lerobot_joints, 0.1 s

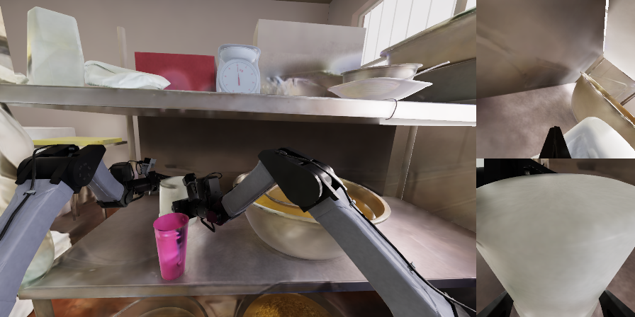R joints 45 139 93 31 5 1, 476 155 90, 73 62 -27, 65 -76 -1, 86. L joints 8 141 91 57 62 -45, 593 241 149, 57 -82 4, -65 -43 63, 0. Camera -140 -6 391, 98 -5 -19, -5 -100 3
{"right_j1.pos": 45.3, "right_j2.pos": 138.8, "right_j3.pos": 93.1, "right_j4.pos": 30.6, "right_j5.pos": 4.8, "right_j6.pos": 0.8, "right_grip.pos": 94, "left_j1.pos": 7.8, "left_j2.pos": 140.7, "left_j3.pos": 90.9, "left_j4.pos": 57.2, "left_j5.pos": 62.2, "left_j6.pos": -45.0, "left_grip.pos": 0}

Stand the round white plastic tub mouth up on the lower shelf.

{"right_j1.pos": 45.4, "right_j2.pos": 138.6, "right_j3.pos": 93.0, "right_j4.pos": 31.0, "right_j5.pos": 4.6, "right_j6.pos": 0.4, "right_grip.pos": 93, "left_j1.pos": 7.8, "left_j2.pos": 140.7, "left_j3.pos": 90.9, "left_j4.pos": 57.1, "left_j5.pos": 62.1, "left_j6.pos": -45.0, "left_grip.pos": 0}
